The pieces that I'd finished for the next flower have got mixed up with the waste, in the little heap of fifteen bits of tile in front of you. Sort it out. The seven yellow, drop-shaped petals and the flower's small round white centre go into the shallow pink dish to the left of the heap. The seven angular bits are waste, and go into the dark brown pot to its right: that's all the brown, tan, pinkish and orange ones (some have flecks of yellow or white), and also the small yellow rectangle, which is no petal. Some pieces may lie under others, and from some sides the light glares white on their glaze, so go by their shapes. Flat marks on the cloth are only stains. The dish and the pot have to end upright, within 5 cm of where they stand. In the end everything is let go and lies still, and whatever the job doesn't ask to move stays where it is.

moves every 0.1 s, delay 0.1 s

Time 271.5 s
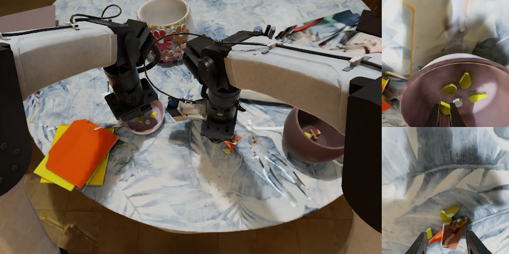C562 R515633313500600499522500598045 L467634326498600496584503554013

R510494496502501501500
R519487492504502502500
R523484487505502502500
R522479490507501503500
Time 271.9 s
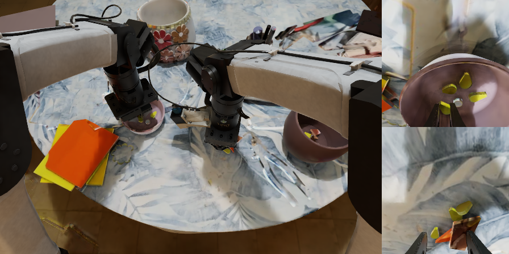C562 R518635309501600497523502597045 L467634326498600496585503553013

R515492495504500502500
R510504498501500500500
R506507501
R505509502500499499500
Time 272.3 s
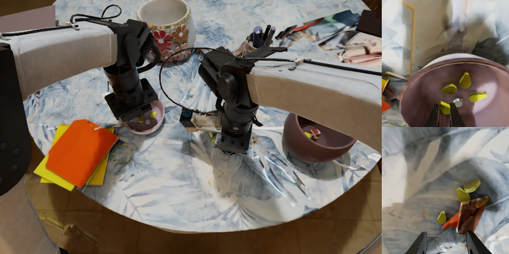C562 R522634306500600500524500597045 L467634326498600496585503553013

R505511502
R505510502
R503506500500498499500
R499503500500497500500
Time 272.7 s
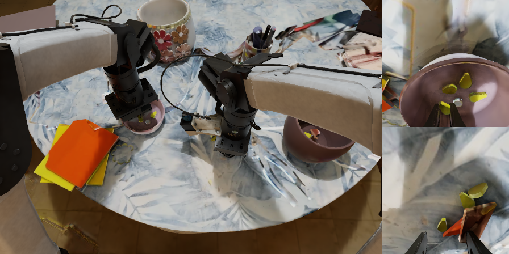C562 R522637306500600499524501597045 L467634326498600496585503553013

R499502500500497500500
hold
hold
L501497501501500500490
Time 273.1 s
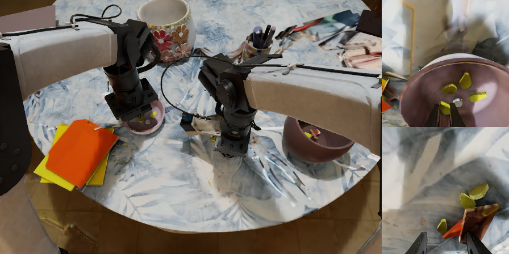C562 R522637306500600499524501597045 L467634326498600496585503553013

L501494502502500500490
L501493503
R501501501500499500460 L500493503502499499514
R501501500500500500460 L500493503502499499514
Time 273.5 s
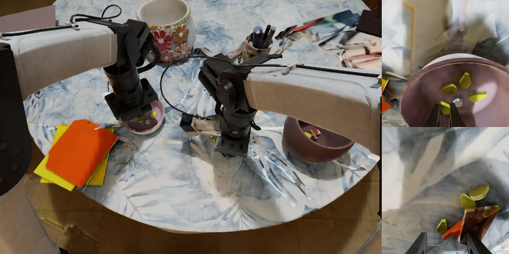C562 R522637306500600500522500597034 L467634326498600496585503553014

R501501497499500499478 L501493503502500499511
R500501497 L501493503
R501501497 L501493503
R500501498 L501493503
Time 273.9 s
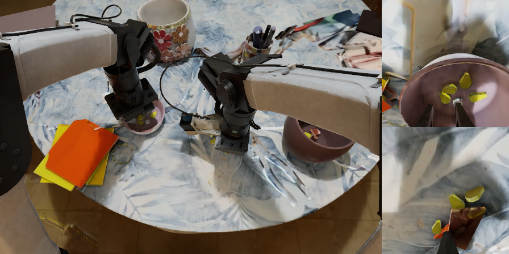C562 R522637307500600501522499598000 L467634326498600497585503553026

R500501498 L501493503
R500501498 L501494503
L501494503
L501494503
L501494503
L500496502
L500497502
L500499501
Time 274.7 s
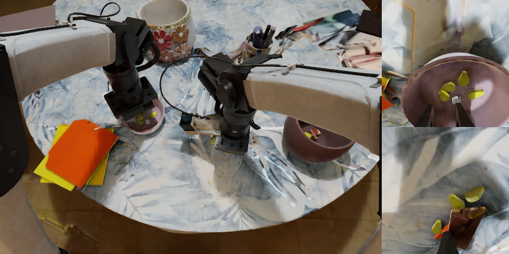C562 R522637307500600501522499598000 L467633326499600498585502553026

L501499501
hold
R498490503502500501540
R495480507504500503540
R495475512506501503529
R496470518509501504507
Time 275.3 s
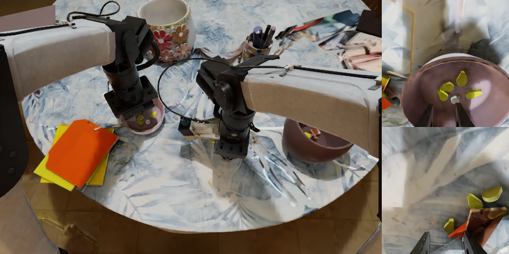C562 R521637303500600496520503598041 L467632326499600498585502553026

R497474518509501503500
R497478518509501503500
R497481517508501503500
R498484516507501502500
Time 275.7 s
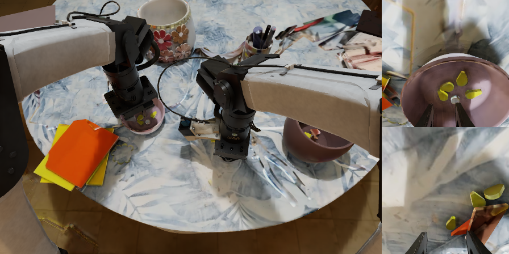C562 R521636303501600495520504598045 L467632326499600498585502553026

R499486514506501501500
R499488514506501501500
R498487515507501502500
R498486515507501502500
R498486515507501502500
R498486515507501502500
R498486515507501502500
R498486515507501502500
R498486515506501502500
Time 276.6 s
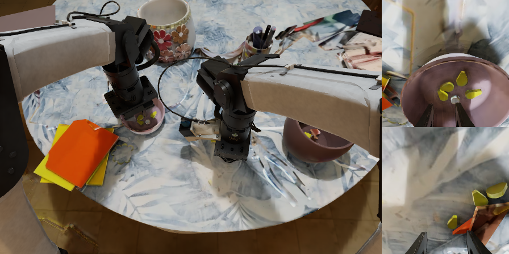C562 R522636302502600495520505598045 L467632326499600498585502553026

R498487513506501502500
R498489510505501501500
R499492505503500501500
R499496503
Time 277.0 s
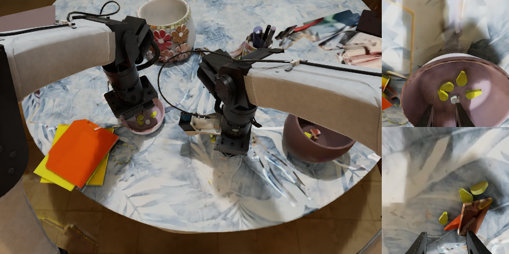C562 R521634305501600499521501598045 L467632326499600498585502553026

hold
hold
hold
R500499510500509500500
R499498520501517500500
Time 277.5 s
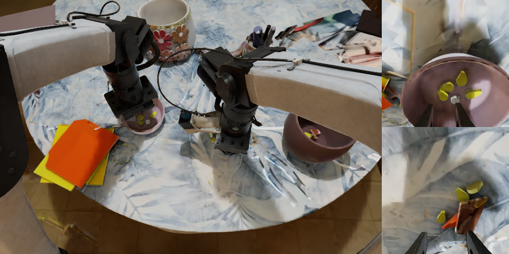C562 R521633306500600500522500598045 L467632326499600498585502553026

R499500527500524500500
R501508523497525499500
R503514513496520499500
R504519502495513498500
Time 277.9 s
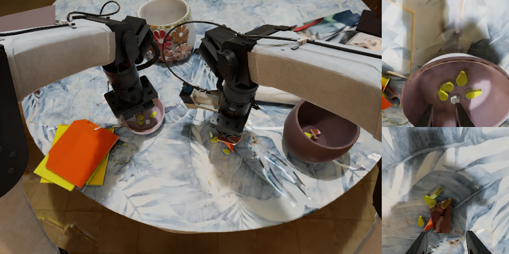C562 R520629316498600505541496591045 L467632326499600498585502553026

R504522495495507498500
R504524492494504497500
R503525491494502497500
R501527490494501497500
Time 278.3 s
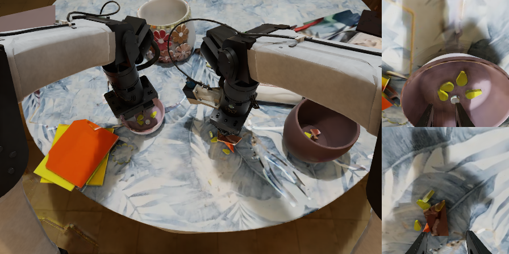C562 R521630317498600505548497588045 L467632326499600498585502553026

R500528489494500497500
R500529487494499497500
R501529485494499497500
R502528484493499497500
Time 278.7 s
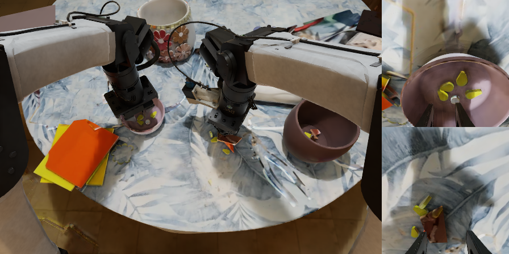C562 R520632318497600506549496587045 L467632326499600498585502553026

R502527484493499497500
R502525485493499497500
R502524485493499496500
R502523485493499496500
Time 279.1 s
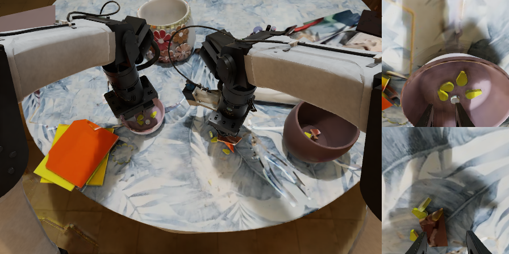C562 R520633318497600506549496587045 L467632326499600498585502553026

R502522485493499497500
R502521485494499497500
R502518488495499497500
R501510493497500498500
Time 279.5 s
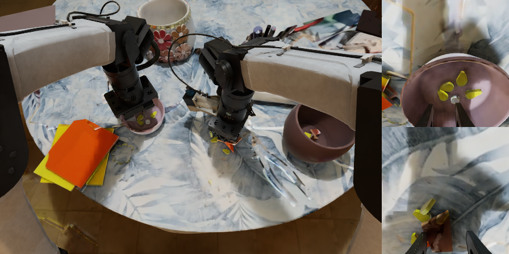C562 R521637315499600502548498588045 L467632326499600498585502553026

R500507495
R500507495
R500507495
R500507496
